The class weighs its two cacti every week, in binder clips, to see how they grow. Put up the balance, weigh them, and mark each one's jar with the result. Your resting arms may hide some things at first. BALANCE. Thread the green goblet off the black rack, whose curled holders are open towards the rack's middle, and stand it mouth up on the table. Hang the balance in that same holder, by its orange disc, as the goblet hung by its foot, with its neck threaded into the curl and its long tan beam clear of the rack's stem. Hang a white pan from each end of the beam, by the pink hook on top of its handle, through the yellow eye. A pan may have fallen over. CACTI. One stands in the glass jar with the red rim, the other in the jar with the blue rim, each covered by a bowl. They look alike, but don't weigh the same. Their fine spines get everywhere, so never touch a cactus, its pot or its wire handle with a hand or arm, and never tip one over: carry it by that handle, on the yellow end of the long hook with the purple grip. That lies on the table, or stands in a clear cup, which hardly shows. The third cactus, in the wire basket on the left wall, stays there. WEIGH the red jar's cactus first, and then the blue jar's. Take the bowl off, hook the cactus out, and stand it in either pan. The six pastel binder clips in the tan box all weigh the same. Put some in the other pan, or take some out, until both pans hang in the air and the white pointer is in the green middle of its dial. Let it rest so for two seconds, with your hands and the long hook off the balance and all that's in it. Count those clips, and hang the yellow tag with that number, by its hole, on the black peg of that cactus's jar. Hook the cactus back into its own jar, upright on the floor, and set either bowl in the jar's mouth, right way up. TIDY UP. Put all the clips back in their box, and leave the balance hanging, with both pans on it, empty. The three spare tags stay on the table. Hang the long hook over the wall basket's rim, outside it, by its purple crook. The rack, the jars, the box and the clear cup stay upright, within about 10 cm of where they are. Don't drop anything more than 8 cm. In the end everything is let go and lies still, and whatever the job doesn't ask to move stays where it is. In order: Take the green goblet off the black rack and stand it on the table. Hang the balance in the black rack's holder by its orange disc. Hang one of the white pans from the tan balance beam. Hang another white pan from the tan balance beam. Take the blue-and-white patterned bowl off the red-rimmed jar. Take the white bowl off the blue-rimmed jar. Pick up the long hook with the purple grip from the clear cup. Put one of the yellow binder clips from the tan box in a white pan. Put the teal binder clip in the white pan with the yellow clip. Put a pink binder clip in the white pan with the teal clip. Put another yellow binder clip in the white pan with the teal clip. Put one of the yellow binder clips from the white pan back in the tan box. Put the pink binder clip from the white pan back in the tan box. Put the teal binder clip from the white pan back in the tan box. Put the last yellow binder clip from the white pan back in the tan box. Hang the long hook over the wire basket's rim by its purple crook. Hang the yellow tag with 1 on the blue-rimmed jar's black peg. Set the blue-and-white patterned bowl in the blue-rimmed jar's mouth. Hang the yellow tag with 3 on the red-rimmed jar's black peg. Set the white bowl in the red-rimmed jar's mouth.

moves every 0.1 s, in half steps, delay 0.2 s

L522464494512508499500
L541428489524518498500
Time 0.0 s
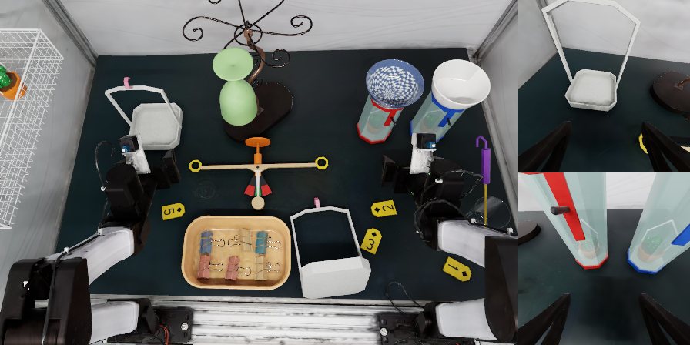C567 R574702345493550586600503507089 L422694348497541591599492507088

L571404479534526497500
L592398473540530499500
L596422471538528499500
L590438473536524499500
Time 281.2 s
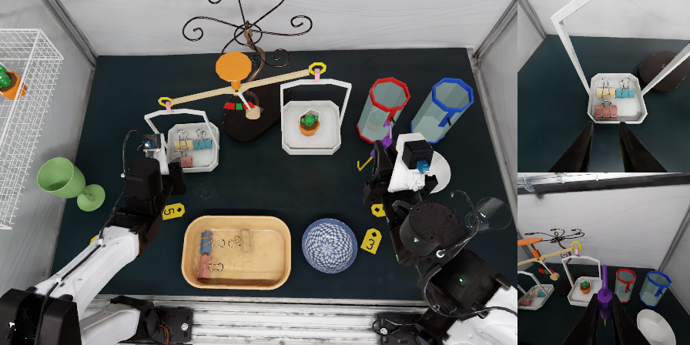C567 R544637322491509599600500509014 L434695344499558581600499502032

L503514534504500502500
L502508532
L500510528
L498508524
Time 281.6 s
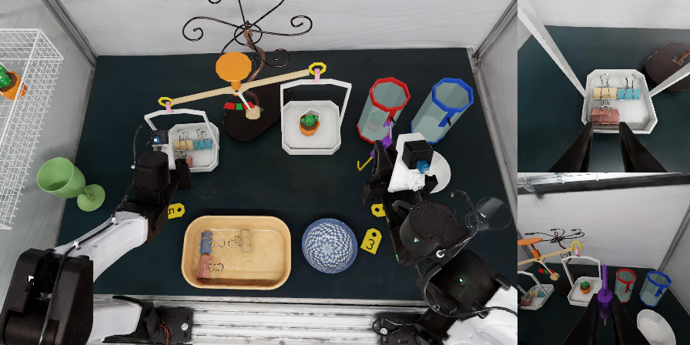C567 R544637322491509599600500509014 L435701348499560580600500502032

L498510524
L499510518
L499508516
L499508514
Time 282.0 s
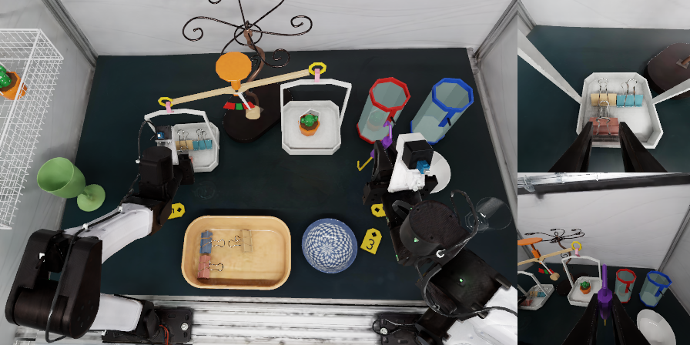C567 R544637322491509599600500509014 L436703352499559581600500502032

L497508516
L497510514
L497508510
L496506506
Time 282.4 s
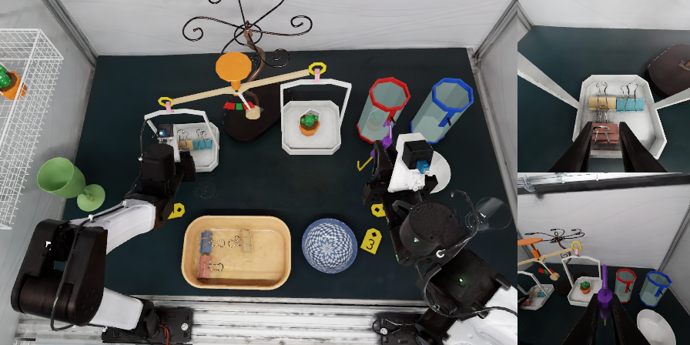C567 R544637322491509599600500509014 L436704354499559581600500502032

L496504502
L496504500
L496504498
L496506498498502504494
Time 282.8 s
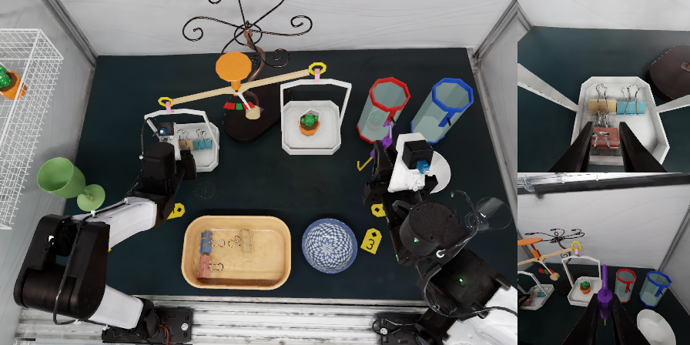C567 R544637322491509599600500509014 L436704355499558581600499502032

L498506498498502502494
L500506498498502502488
L500504498498502500488
L500502498498502500488
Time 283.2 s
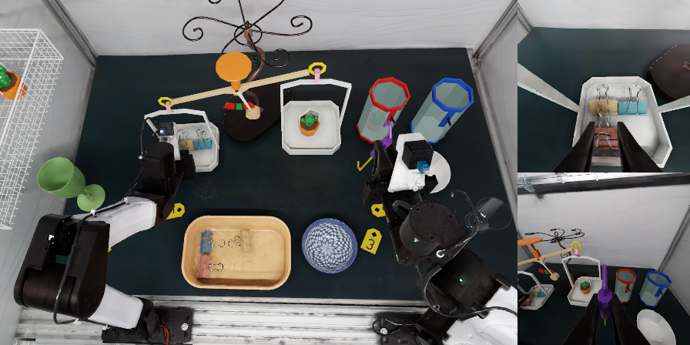C567 R544637322491509599600500509014 L435704355498558581600501502023

L502504498498500500490
L502502498498500500494
L502502498498500500494
L502502498498500500494
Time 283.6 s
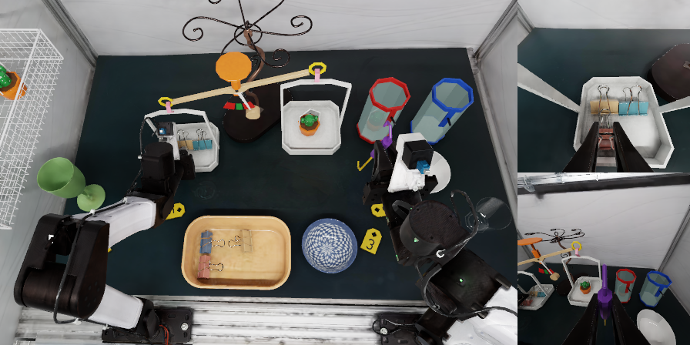C567 R544637322491509599600500509014 L435704355498558581600501502017

L502502498498500500504
L502502498
hold
hold
L500502498
